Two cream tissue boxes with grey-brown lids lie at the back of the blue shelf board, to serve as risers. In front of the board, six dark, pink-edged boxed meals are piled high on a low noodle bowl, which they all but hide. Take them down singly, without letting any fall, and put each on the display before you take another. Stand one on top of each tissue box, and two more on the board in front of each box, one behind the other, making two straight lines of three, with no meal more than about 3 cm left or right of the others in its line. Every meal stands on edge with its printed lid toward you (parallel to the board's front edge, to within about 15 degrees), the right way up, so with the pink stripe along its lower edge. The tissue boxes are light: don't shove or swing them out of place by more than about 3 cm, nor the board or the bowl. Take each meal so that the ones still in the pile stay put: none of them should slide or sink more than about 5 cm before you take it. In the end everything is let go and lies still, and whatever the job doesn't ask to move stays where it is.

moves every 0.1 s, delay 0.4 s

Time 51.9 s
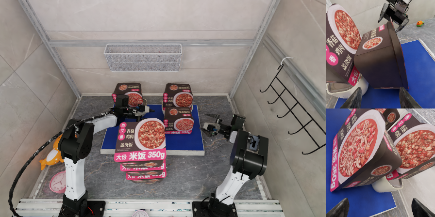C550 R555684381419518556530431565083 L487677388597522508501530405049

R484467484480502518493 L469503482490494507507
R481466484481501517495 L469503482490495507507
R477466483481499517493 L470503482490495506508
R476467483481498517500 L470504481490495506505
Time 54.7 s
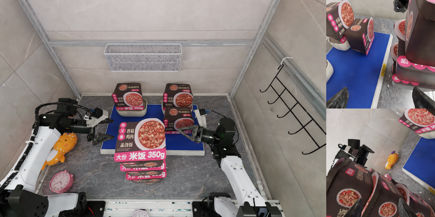C550 R517645342404504527516588544049 L447645343586546520524498403083

R492487479491493504500 L509495480488504495500
R492487479492492503500 L509495481489504495500
R493486479495493503500 L508494483490504495500
R495485482499494503500 L506495487492503495500
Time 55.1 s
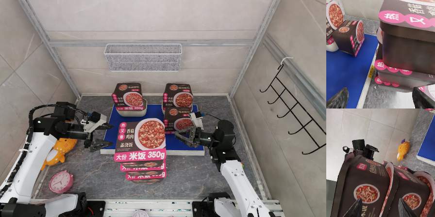C550 R512642335402502519507596526049 L449642334588545514521490403083

R496485484500495502500 L506496489492503496500
R496486485502495502500 L506496490493503496500
R496486484502495502500 L506496490493503496500
R496486483502495502500 L506496489493503496500
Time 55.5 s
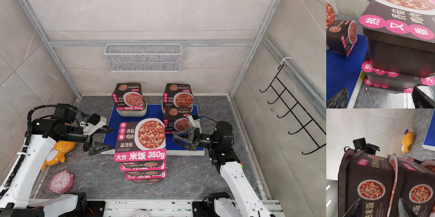C550 R510642331401501513503599511049 L451640328590543509518484403083

R496486484503495502500 L506496490493503496500
R497487486505496502500 L505497493493503496500
R497488489506497501500 L504499496494502497500
R498488491507497501500 L503499498494502497500
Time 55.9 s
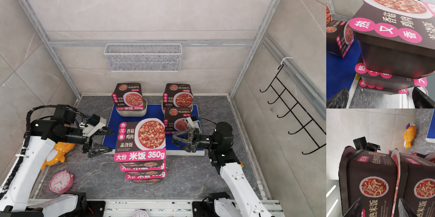C550 R510641330401501511502600505049 L451639326590542507517482403083

R498488491508497501500 L503499499495502497500
R499488491508498501500 L503500499495502497500
R499488492508498501500 L503501500496502498500
R499488493508498501500 L502501501497501499500
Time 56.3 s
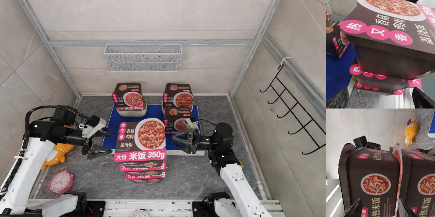C550 R509641328400501509501600502049 L452638324591541506516480403083

R499490495506498501500
R499493498505499501500
R500494500503500500500
R500496500
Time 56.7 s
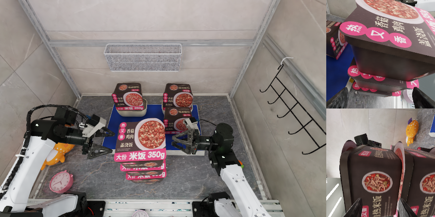C550 R509640326400500507500600505049 L453638324592540503514476404083

R500497500
hold
R500502501
R500502501
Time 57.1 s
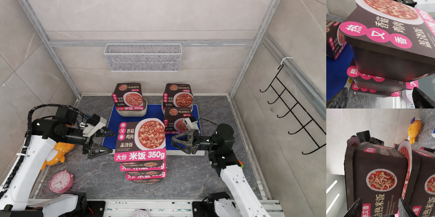C550 R509638326400499506500600509049 L453638324592539503514475404083

hold
hold
hold
hold
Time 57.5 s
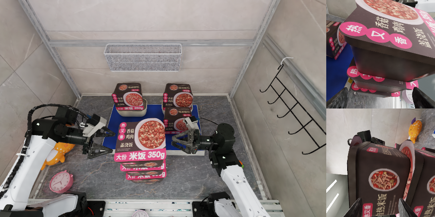C550 R509638326400499506500600509049 L453638324592539503514475404083

R491500501500497500500 L509502500497503499500
R482499500500493500500 L518502500494506498500
R475500497500490500500 L526498500495510495500
R475501496501491500500 L528492501496510492500
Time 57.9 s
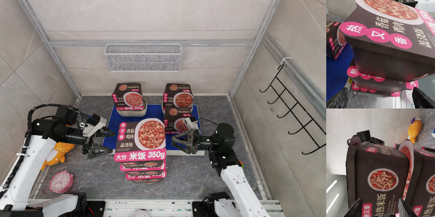C550 R509638326400500506500600508049 L453638324592539503514475404083

R483499496502494501500 L522486500500509489500
R490497497504497501500 L516482499503507489500
R492490498504498501500 L513475497503507488500
R492484498505498501500 L513468496503507487500
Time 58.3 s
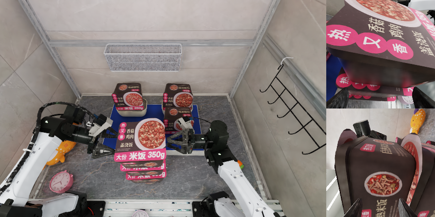C550 R502638323400500494500600505049 L460639323592537491503469405083

R492475500508498502500 L512460498506507486500
R491470502511498502500 L511455500509507486500
R489470506516498502500 L509455505514507485500
R488472510520498502500 L507458509519508484500
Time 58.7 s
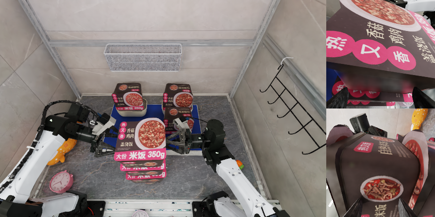C550 R501637324400500494500600506049 L460638324593537491503469405083

R486475512523498502500 L506462511522508483500
R486476512525498502500 L505463511523508483500
R485475512527497503500 L504463511525509483500
R485474511528497503500 L504462510526510484500
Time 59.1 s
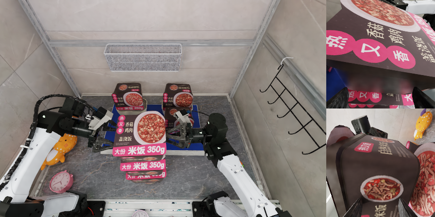C550 R501630326400500495499599515049 L460630326593536496504477403083

R484476511529496503500 L504464510527510485500
R484478510528496503500 L504467509527511485500
R483481510528495502500 L504470508527511486500
R482483510528494502500 L504472508527511487500
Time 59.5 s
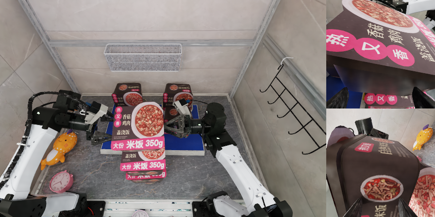C550 R499622334400500496499593536049 L458622334595530503504499400083

R481485511528494502500 L504474509527511489500
R480487511528494502500 L504476508527511490500
R479490511528493502500 L504479509527511491500
R478492511528493502500 L504482509527511491500
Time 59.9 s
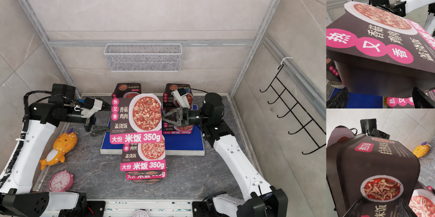C550 R497617340400501496499582557049 L456617340597524509503522402083

R476496512528492502500 L504486510526511492500
R475498513528492502500 L505488511526511493500
R473501514528491501500 L504492512527511494500
R471504514528491501500 L505495513527511495500
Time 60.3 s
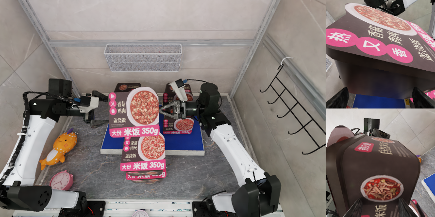C550 R495615348400502496498567574049 L454615348597521514503544410083

R469509514528490501500 L505499513526511495500
R467513514527490500500 L506504514525510496500
R464518513525490500500 L505510514523510496500
R462524511523490499500 L505516513521510497500
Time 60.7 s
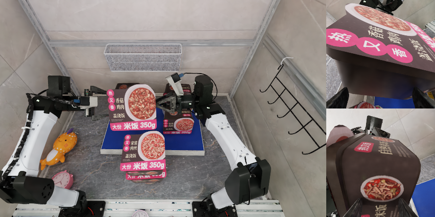C550 R491616357400505495498549587049 L451615357597518518503562422083

R460531508521490497500 L506524512519511497500
R458534506520490496500 L506528511518510497500
R462525497516491497500 L510520503514511496500
R461526493514490497500 L511521500512511496500
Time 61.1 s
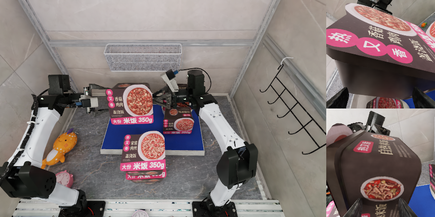C550 R487621367401508494496529596049 L447620366596516523502578437083

R460526491514490497500 L512522499512512496500
R458524490513489497500 L511521497511511496500
R456529489512489496500 L511528497510511496500
R455530488512488495500 L511531497509511496500
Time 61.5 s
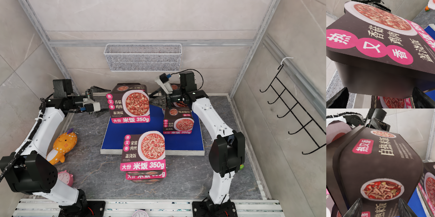C550 R484631374401515494497518598049 L443629373595516526501584445083

R455526486511488496500 L513528495509511496500
R455526486511488495500 L512529495508511496500
R455525485511488495500 L512530494508510496500
R456520485510488496500 L513526493508510496500
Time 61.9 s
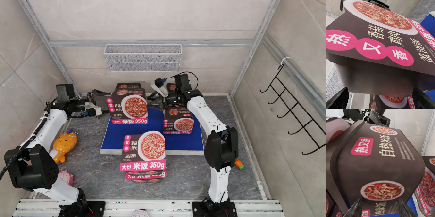C550 R480642378403524496498509600049 L439641378594515529501588452083

R453520484511488495500 L514529493508511495500
R450520485511488495500 L515532494508511495500
R450516484511488497500 L516529493508512495500
R448516485511488497500 L516530493508511496500
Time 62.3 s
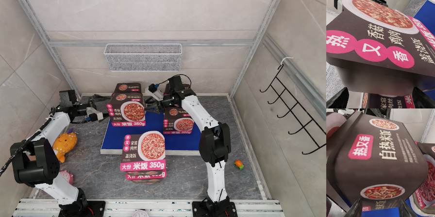C550 R476652382406535497498504600049 L435651382593515532500590456083

R446513487512489497500 L516530494508511496500
R446506486511488499500 L517524492507511496500
R446504488511489500500 L516524494507510496500
R446501490511490500500 L517523495507510496500
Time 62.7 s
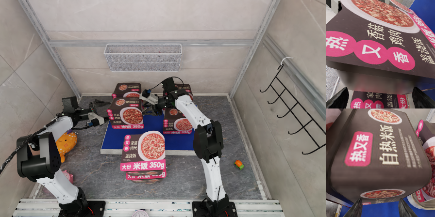C550 R472665385414551500499499600049 L431665386592515535500592460083

R445498491512491502500 L517523494507510496500
R444495492511492504500 L517522494505510496500
R448494489510491507500 L520521491504510496500
R450492489509491510500 L521519489503510497500
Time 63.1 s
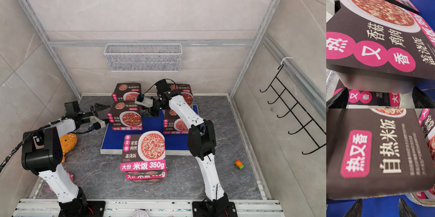C550 R469674389424564505500493600049 L428674389591514538500594466083

R452490487507490513500 L522517486501510496500
R454489486505489514500 L522515485499510496500
R454490485504489515500 L522515484498510496500
R455490485504489515500 L522514484497509497500
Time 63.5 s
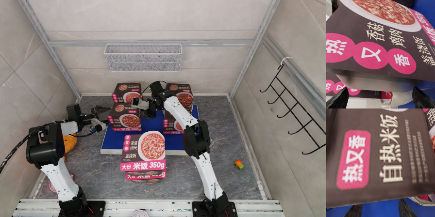C550 R467681391431572509501489599049 L426681392591513540500595469083

R455491485504489515500 L522514483497509497500
R456492484504489515500 L522514483497509496500
R466496488502492511500 L515513488498506498500
R475499491501494508500 L509511491498503499500
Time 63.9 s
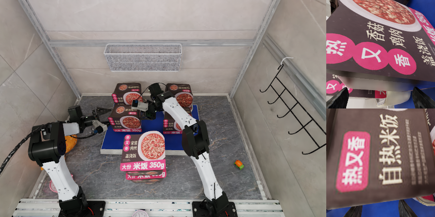C550 R467685391434574510502489599049 L426685392591513540500595469083

R480498494500496507500 L505506494499501499500
R487499495500497506500 L500505495499500499500
R491500495499498505500 L496505495499499499500
R496501495499498504500 L493505496
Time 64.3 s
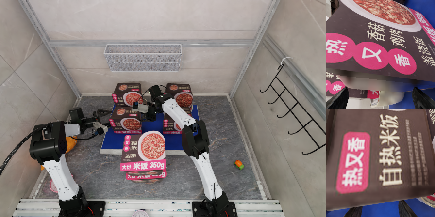C550 R468687391434575509502490599049 L426688392591513540500595468083

R500501494498499503500 L491505496499498500500
R502500494497499502500 L490505496
R505498495497499502500 L489505497
R507496496497500502500 L487505498499497500500
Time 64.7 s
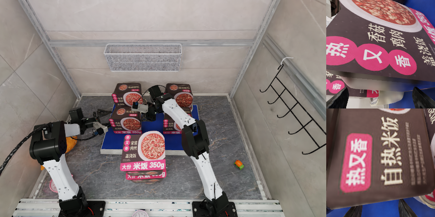C550 R467688391434575510502489599049 L426688392590513540500595468083

R510497496497501501500 L486504499499496500500
R511497495496501501500 L487503500499496500500
R510497495496501501500 L490503500499497500500
R508495496496501501500 L492503499
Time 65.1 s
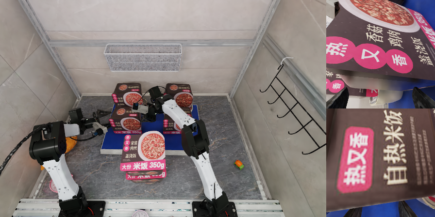C550 R467689391434575509501488599049 L425689391591513540500595468083

R507496494496501501500 L494503499
R505495494496501502500 L494503499
R505495495497501502500 L494503499
R505495495497501502500 L494503499
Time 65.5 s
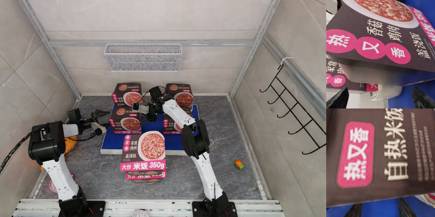C550 R469690391435575509501488599049 L423689391590513542500595468083

R504495495497500502500 L496503499
R502496497 L499503499
R501499497 L501503499
R500502497 L501503499
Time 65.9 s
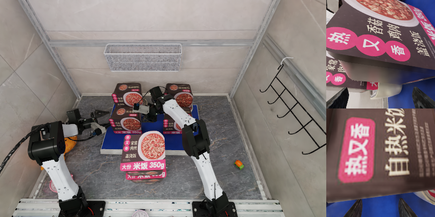C550 R469690390435575508501490599049 L422689392589513543501595468083

R500502498 L501502499
R500502499
hold
hold
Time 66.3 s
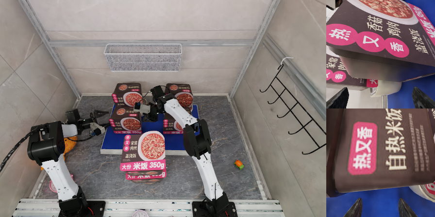C550 R470688390433574507501491600049 L421689391589514543501595468083

hold
R501495499500501500500 L499497498497498499500
R503489497501501501500 L497493496494497497500
R506479494502500503500 L494487491489494495500
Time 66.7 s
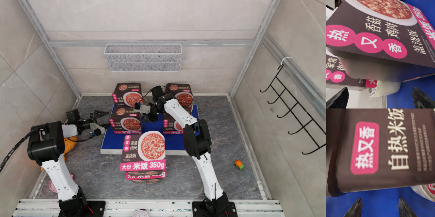C550 R470688390433574507501491600049 L421689391589514543501595468083

R508469492503500505500 L490478490486491493500
R509462493505500506500 L487472488484489492500
R509461493505500507500 L487471488483489490500
R510465492505500507500 L489476487481489489500
R510470492504500507500 L491480486479490488500
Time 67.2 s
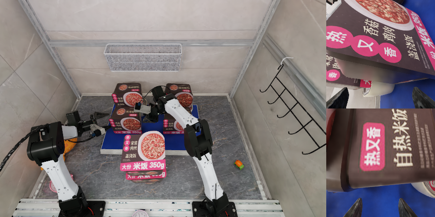C550 R472685387433574507501492600049 L421690388588514545507590457083

R512475493504500506500 L494481485479490487500
R513477494504500506500 L496482485479491486500
R514479494504500506500 L499484484478492485500
R515480494503500506500 L499483486479492485500
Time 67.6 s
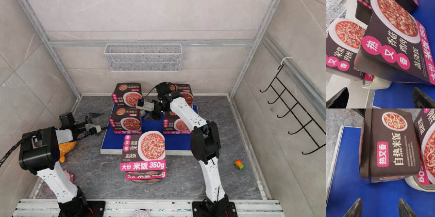C550 R475674384429570509502489599049 L418684384585514550518581445083

R515482494503500506500 L501483486479493485500
R516484494503500506500 L502484485480493485500
R517488493502500506505 L503484485480493485495
R517489493502500506505 L504485485480494485495
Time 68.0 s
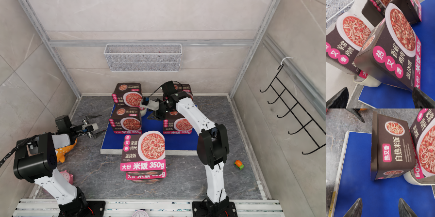C550 R480668380426566511504488599049 L418681378583515553533563430083

R518491493502500506507 L505485486480494485494
R518491492502500506500 L506485486480495485500
R518492492502501506505 L508487485480495485495
R518493492502501506500 L509487485480496485500
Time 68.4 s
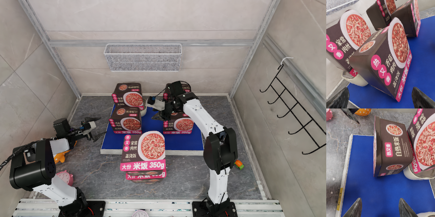C550 R487663377423563512507489599051 L419679373583514554545540421080

R518494491502501506506 L511487485480497484494
R518495491501501506505 L512487485480498484500
R518496490501502506506 L515487485480499484495
R518497490501502506500 L517486484481500484500
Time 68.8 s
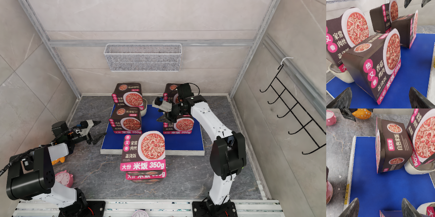C550 R494661373420559513510492599057 L421677367582514555554514417074

R518497489501502506506 L517485484481500485494
R517497489500502506500 L517485484481500485500
R516498488500502506506 L518485484481501485494
R515499487499502506500 L518487483481501485500
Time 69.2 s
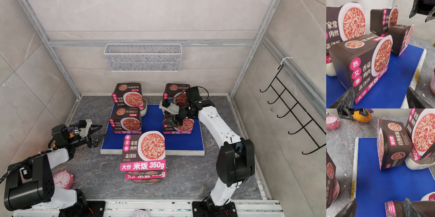C550 R502660368418555515514494599065 L425675361583512554555483419067

R514500485499502507506 L518487483480502485495
R513499485499502507500 L517486483481502485500
R510500483498501507506 L518485483481503486494
R508499483498501508500 L518486482481503486500
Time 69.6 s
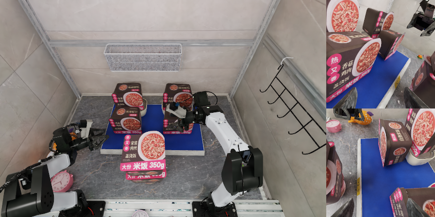C550 R508660363416551517518497598072 L431673355586511551550457425059

R506500481498500508506 L518486481481504486494
R504501479497500508500 L517486481481504486500
R502500478497499509500 L517486480480505487500
R500500477497499509500 L517485480481505487500
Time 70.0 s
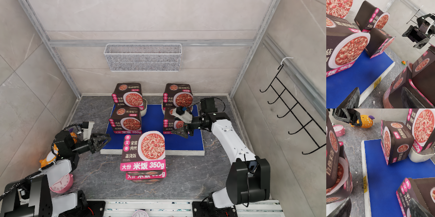C550 R512660357414547519521500598078 L435672350588509547541436435054

R499501476496498509500 L517485478481506488500
R497501476496497509500 L517488477480507488500
R495501475496496510500 L516487477480508488500
R494501474495496510500 L516487476479508489500
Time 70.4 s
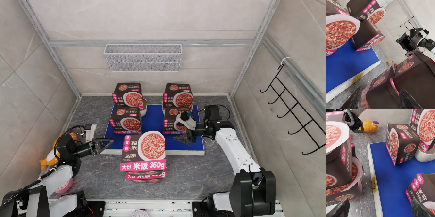C550 R514661348410540517522507597082 L441669343591506541527417452049

R492501473495494510500 L515487475480509489500
R491499474495493509500 L514487475481509490500
R493499482496494507500 L510491482486507493500
R492500483496494506500 L508490484489506495500
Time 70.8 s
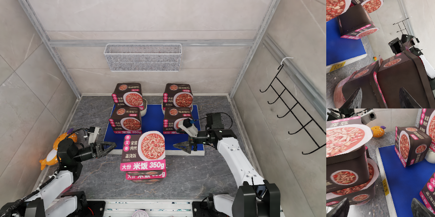C550 R513661340407534514519512597082 L446668336594504534515406469049

R492501484496495506500 L507490486492506496500
R492502483496495505500 L507491485492506496500
R493501486497495505500 L506494487492506497500
R495500492498496504500 L505494490496504497500
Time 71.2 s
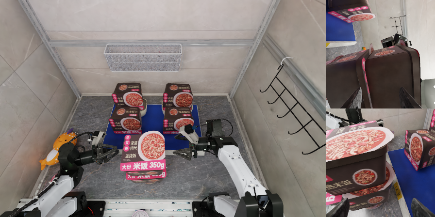C550 R512661332404527509514517598082 L450667330596501526505401489049

R495501494498496503500 L504493491498504498500
R495502493498496502500 L504493491499504498500
R495502492499496503500 L504492490499504498500
R495503491498496503500 L504492489499504498500
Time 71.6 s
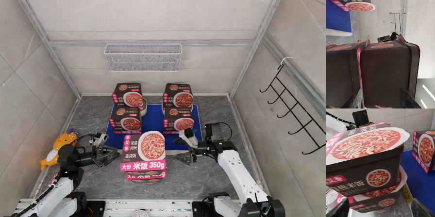C550 R510661327403523504509521597082 L451665326598500521500400501049

R496502493498497502500 L504492491500503499500
R497501496499497502500 L503493494502502499500
R497501499 L502494496503502500500
R498502500 L502495498503501500500
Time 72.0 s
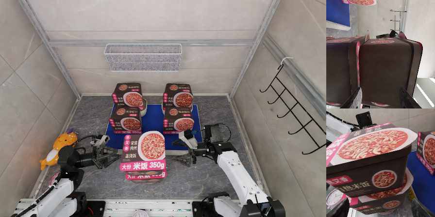C550 R509662324402521501506523597082 L452665323598499518498400508049

R498502500 L501495498504501500500
R498503500 L501495499504500500500
R498503501 L501495499504500500500
R499503501 L501495499504500500500
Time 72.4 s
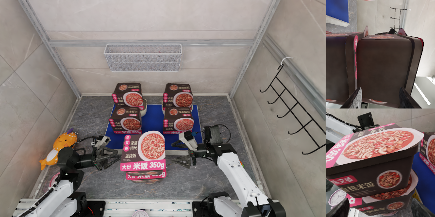C550 R509661323402519499504524597082 L452665322599499516498400509049

R499502501 L500496500503500500500
L500497501
L500498502
L500498502
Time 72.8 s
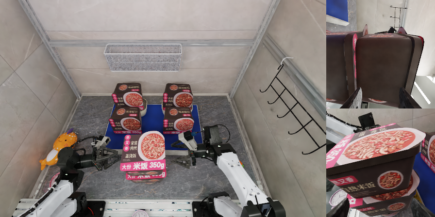C550 R509662323402519498503525597082 L453664321599499515498400508049

L500498501
hold
hold
R491500500498498498500 L509499502499504500500
